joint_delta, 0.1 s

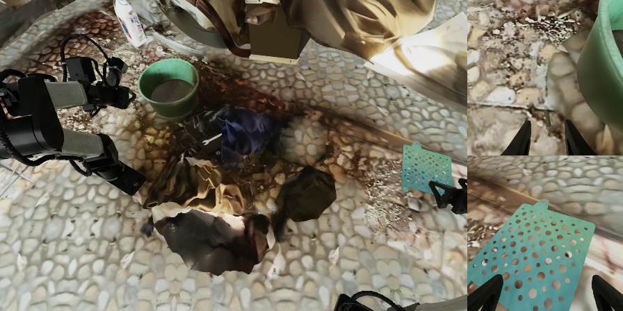R joints -26 123 64 3 -52 -42, 456 -473 26, 66 55 -51, 60 -80 -10, 93. L joints 43 64 19 -5 23 25, 238 533 57, 69 12 -71, 17 -99 0, 34. Camera -86 -83 718, 40 25 -88, 50 -86 -2

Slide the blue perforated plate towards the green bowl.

R498504507496487489501 L500500500500500500499
